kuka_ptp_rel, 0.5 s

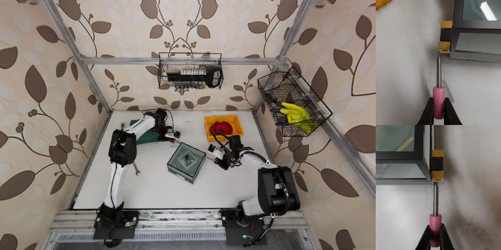R joints 5 84 42 -30 -25 -51, 281 -207 52, 25 45 -86, 87 -49 -1, 13. L joints -21 136 113 -60 32 93, 425 53 56, -9 -53 -84, -91 39 -15, 13. Camera -121 -35 885, 63 -1 -78, -1 -100 0

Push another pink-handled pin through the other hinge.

R: PTP_REL {A1 -0.03, A2 0.24, A3 0.06, A4 0.15, A5 0.03, A6 -0.11}
R: GRIP(0.0)
L: PTP_REL {A1 0.53, A2 4.17, A3 6.91, A4 -6.21, A5 1.00, A6 7.23}
L: GRIP(0.0)
